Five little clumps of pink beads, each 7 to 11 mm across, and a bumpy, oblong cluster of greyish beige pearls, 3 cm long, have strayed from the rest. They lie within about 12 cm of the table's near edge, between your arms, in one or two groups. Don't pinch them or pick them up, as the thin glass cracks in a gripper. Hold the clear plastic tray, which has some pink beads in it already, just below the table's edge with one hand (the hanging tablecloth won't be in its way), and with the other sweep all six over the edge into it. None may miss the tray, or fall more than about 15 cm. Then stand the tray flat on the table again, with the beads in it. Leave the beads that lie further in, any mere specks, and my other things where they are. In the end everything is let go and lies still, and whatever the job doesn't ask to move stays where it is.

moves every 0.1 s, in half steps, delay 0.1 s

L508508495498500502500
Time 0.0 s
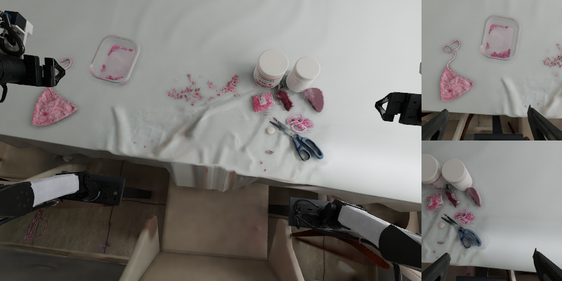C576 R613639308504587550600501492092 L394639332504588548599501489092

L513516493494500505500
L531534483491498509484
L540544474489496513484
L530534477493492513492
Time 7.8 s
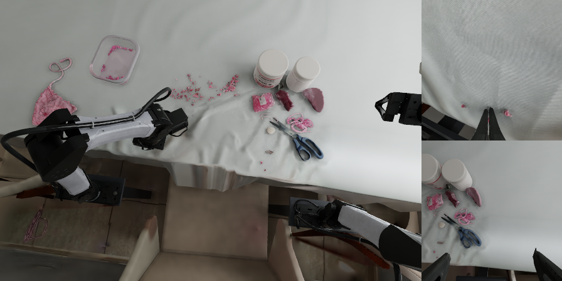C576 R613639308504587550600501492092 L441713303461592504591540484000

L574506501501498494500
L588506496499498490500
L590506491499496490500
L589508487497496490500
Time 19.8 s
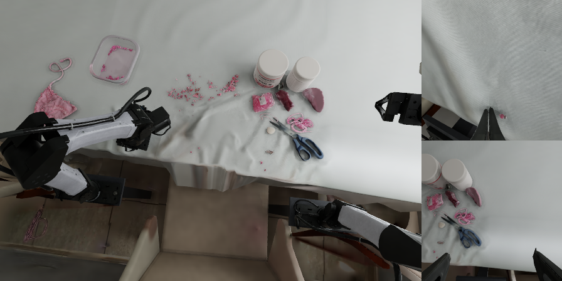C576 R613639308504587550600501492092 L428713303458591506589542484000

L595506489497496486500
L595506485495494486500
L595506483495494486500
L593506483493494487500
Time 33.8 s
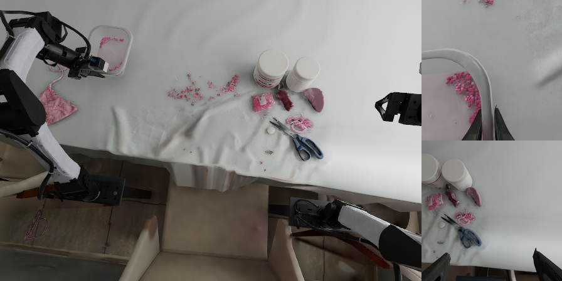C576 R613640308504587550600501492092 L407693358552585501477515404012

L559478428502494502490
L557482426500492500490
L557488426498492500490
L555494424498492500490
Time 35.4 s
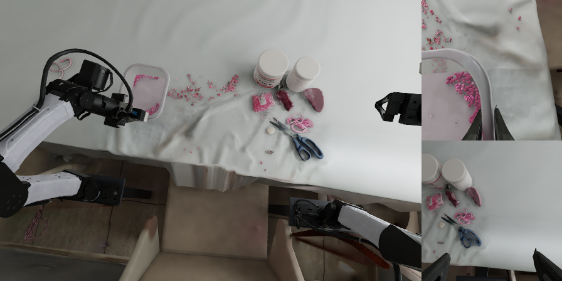C576 R613640308504587550600501492092 L441689317554584502477518404012

L540510434499488506490
L523508452499486506490
R494502499500498498500 L520510452497484506490
R488506499500496498500 L523512448499484506490
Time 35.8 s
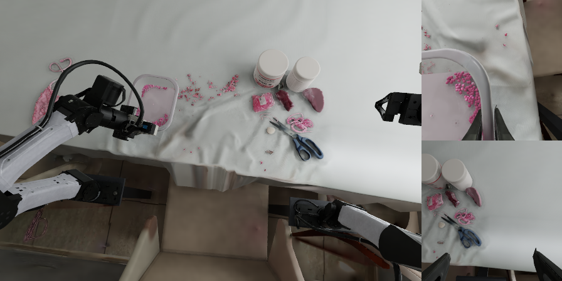C576 R613640308504587550600501492092 L449689307553585502476517405012

R482508498500494496500 L530510433499486506490
R486506497 L516510456501484506490
R473508495499492494492 L510510457501482506490
R461514494499488492492 L511514449501482506490
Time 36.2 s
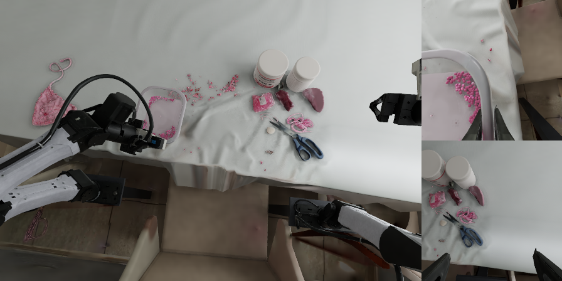C576 R610641308502587549600500496090 L455690297553585501475516404012

R449520491497484490500 L518512434503484506490
R467514491499490492500 L508510459503482506490
R463518491499490490491 L502512462503480506490
R451522493499486486491 L504514453505480506490
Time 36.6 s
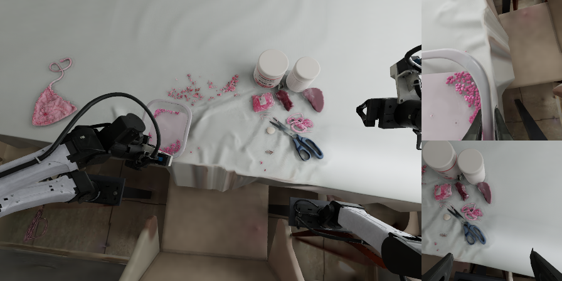C576 R602643308500588548600497506082 L459690285552586500475515404012

R435528490496480484495 L508512437504482504490
R457520492499488488500 L505510463506480501490
R459522492499490488491 L503510468506476501490
R453522492499488486491 L506510459506478503490
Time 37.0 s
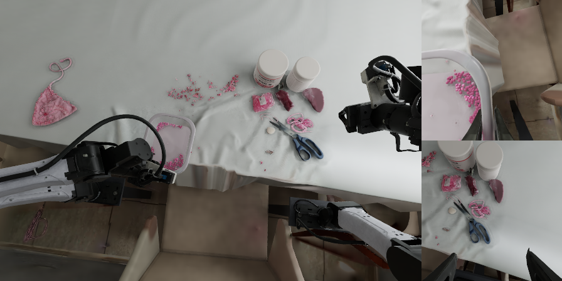C576 R592647307499589546598491520074 L462691273551586500474515405012

R439528492498482484500 L511510443506480501490
R459520494499490488500 L507508469508478501490
R461522496499490486491 L509510473508476501490
R453526496499488486491 L513510467508476501490
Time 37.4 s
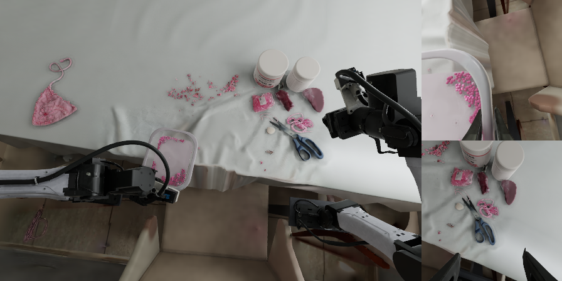C576 R581651305498589545594486532066 L464691261549587499474514405012

R438536498496482484500 L521506448508480497490
R458532500497490486500 L521496470509478493490
R458530500497490486491 L529486471509476491490
R452530499498486484491 L537480462509478489490
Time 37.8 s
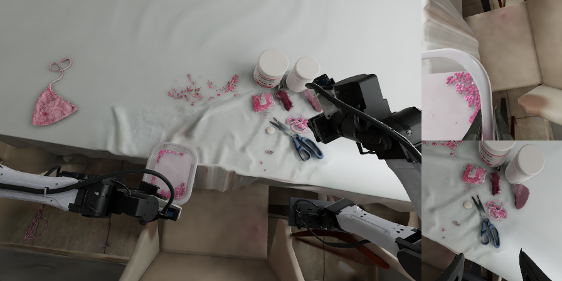C576 R571654304498590544588481543057 L464695251545589500474514404012

R436536498498480484495 L541482446509480489490
R456530500499488486500 L533484467507480489490
R456530500498488484491 L533490471507478487490
R446530501498484484491 L535494469507480485490
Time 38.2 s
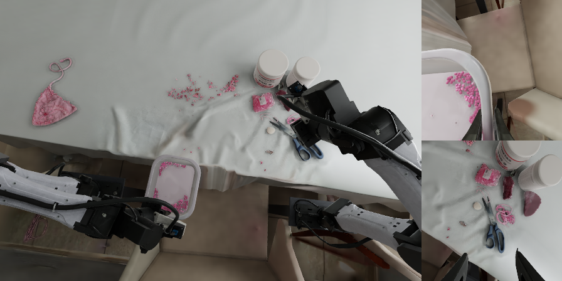C576 R561658304498591542581477553049 L467696240544590502475514404012

R432534501498478482500 L538500454507484487490
R428532503498478484491 L533510465507484487490
R424526503501476486491 L532520475507484487490
R422518507503476488495 L527528485509484487490
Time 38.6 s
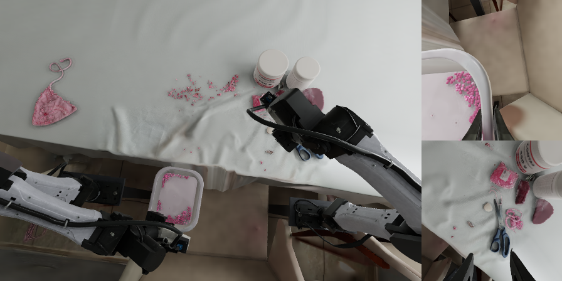C576 R550666302501593538571473565036 L470699231545589502477514404012

R420518508505474485491 L522542498509484489490
R420518508505472485491 L515556509509486491490
R420518506503472486500 L504570522511486493490
R418520506503470486491 L493584529514488499490
